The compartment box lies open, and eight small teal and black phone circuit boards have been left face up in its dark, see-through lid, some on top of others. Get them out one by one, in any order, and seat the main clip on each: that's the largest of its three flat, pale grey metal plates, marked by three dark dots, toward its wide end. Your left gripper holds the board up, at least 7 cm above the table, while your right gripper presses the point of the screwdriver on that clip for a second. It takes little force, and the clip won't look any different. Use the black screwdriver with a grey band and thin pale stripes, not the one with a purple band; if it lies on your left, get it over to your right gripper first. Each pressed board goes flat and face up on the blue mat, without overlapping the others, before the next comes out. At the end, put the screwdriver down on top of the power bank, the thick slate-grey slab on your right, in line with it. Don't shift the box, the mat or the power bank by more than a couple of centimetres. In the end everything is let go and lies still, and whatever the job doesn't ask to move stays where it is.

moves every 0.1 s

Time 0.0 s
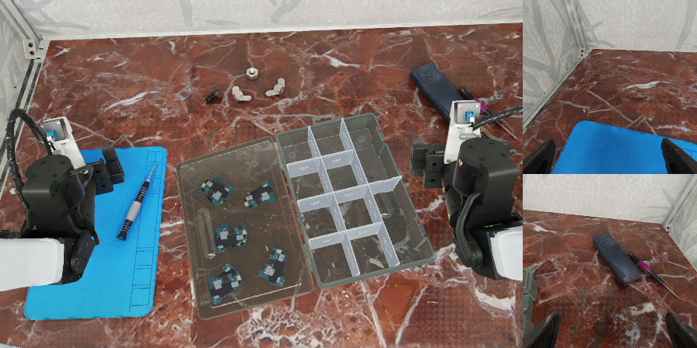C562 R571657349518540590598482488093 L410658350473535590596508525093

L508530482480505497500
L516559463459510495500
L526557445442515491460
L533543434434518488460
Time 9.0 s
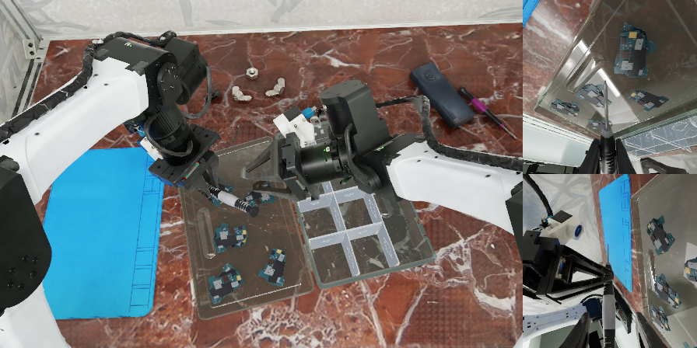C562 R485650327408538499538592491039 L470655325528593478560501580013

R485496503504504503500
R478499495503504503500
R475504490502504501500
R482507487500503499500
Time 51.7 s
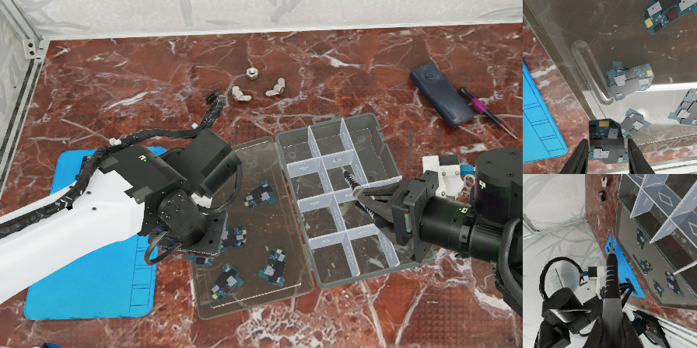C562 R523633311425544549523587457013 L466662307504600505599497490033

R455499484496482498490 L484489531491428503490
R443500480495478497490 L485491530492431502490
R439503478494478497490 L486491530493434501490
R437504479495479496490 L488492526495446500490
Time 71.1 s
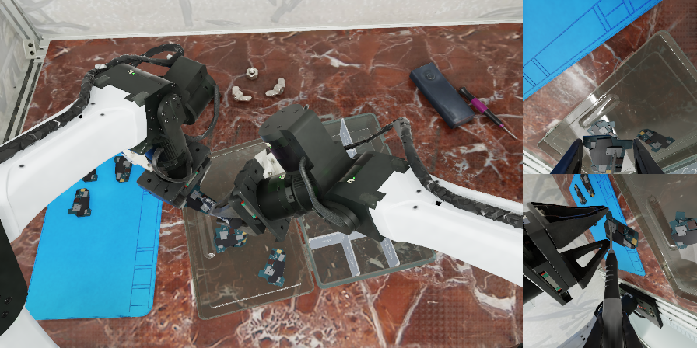C562 R474643310419558504552575459013 L460659326501600498553501585043

R502504498
R502504498
R502504498
R502504498
R502504498
R502504498
R502504498
R502503498
R502504498
R502495498
R501486499
R519471489500503500490
R537459479501505500490
R559457490508513506490 L493502505501516501490
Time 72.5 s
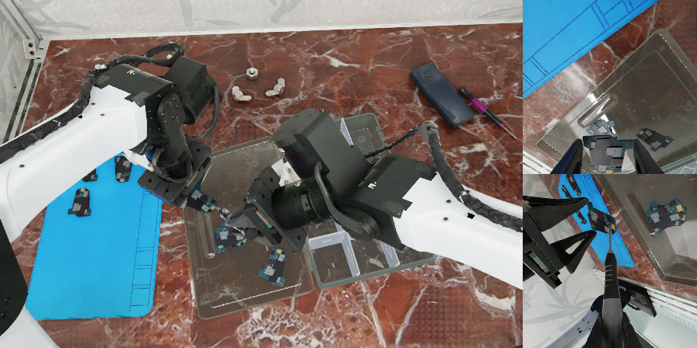C562 R483640303423563503555569454013 L460659326502600499553500585043

R568457512516519513490 L488504509503532500490
R572466529521524517490 L469510515503551501490
R571471534523524517490 L453516519504565502490
R558469533524520516490 L439520521503570503490
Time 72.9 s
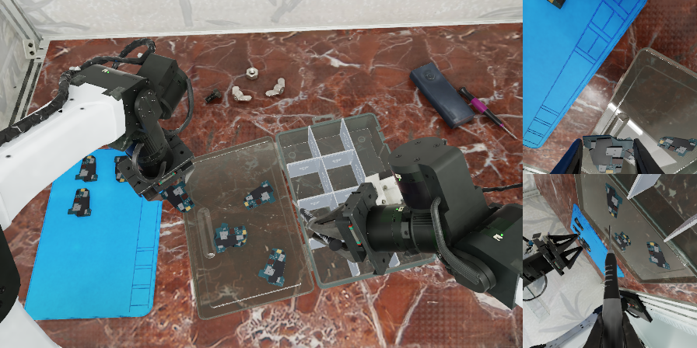C562 R512642304425561527539573444013 L449662331502600500582499557043

R549465532524517515490 L433522523504573503490
R531463528523511512490 L435524524504564503490
R519464524521507510490 L437528524503556503490
R504464520520501508490 L455536518501536503490
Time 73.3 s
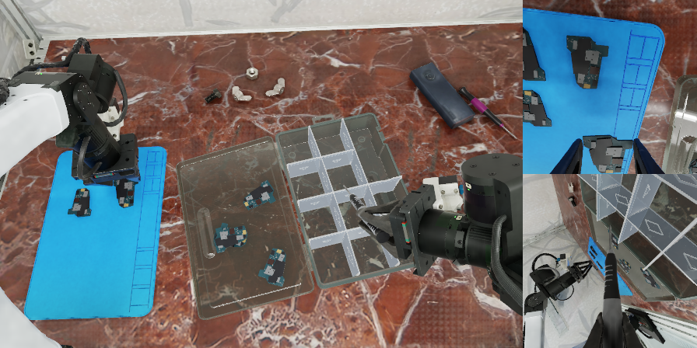C562 R526643308430557543526577441013 L427668338501600503600498509043

R496463518519498507490 L473541510499518502490
R492462516520497507490 L491536500498508501490
R492462516520497507490 L500528496497502500490
R492462517520497507490 L502519496497501499490
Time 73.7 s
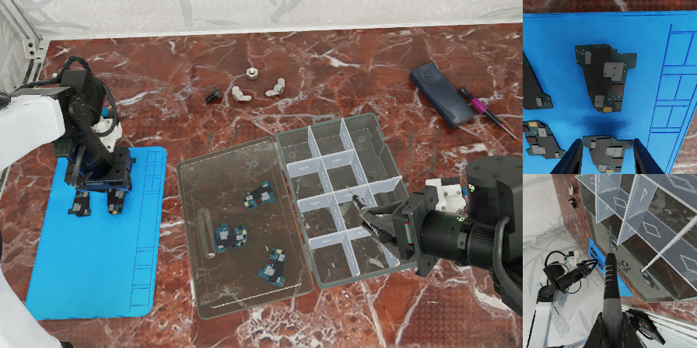C562 R527643308430556544525577442013 L422677338500600501600500501043

R493461517519497507490 L502514496497501499490
R492463516518497507490 L502512495497501500517
R493467515516498506490 L502510495497501500517
R494471513514499505490 L502510495497501500516
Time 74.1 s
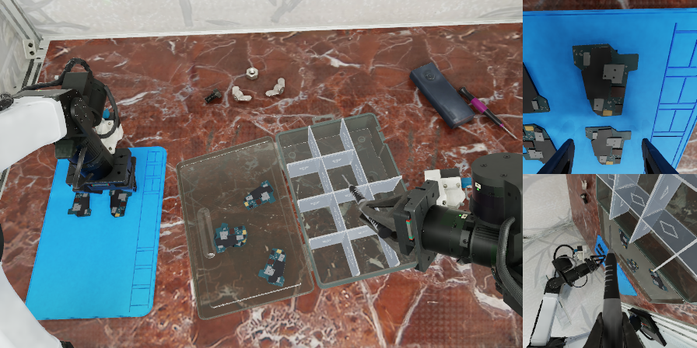C562 R526639309427550546524582449013 L422678338500600501600500501058

R496476512511500504490 L502509496497501500500
R497482509508500503490 L502509496497501500500
R498489506505500502490 L502509496497501500500
R499496503 L501500497500501500500
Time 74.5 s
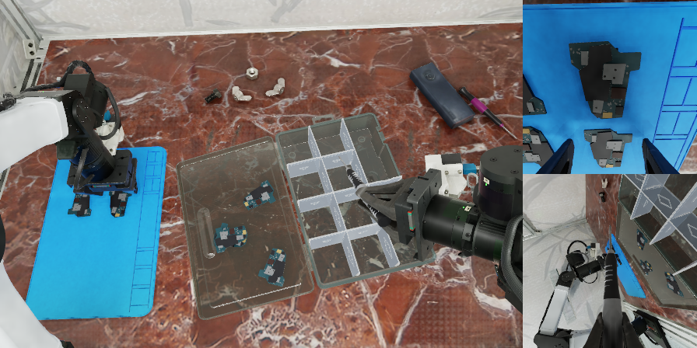C562 R525633312425544550522587457013 L422679338500600499600500501059

L501490498503501500500
R501502500 L501482500506500500500
R501503500 L501475503508501499500
R501503499 L500476505508500499500
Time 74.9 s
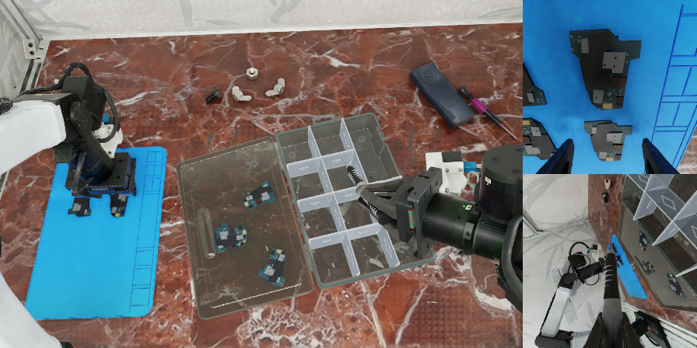C562 R525633312425543551522588457013 L422677336500600501600500501059

R500503499 L501483505506500500500
R500503499 L502490502504501500500
R500503499 L502492501503501500500
R501503499 L500491502503500499500
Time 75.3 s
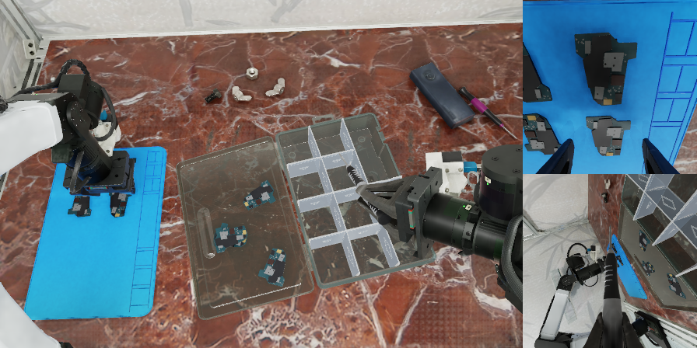C562 R525633312425543551522588457013 L422676336500600502600500501059

R500503499 L500490504504500500500
R500503499 L501491504503501500500
R500503499 L502493503
R501503499 L500497501
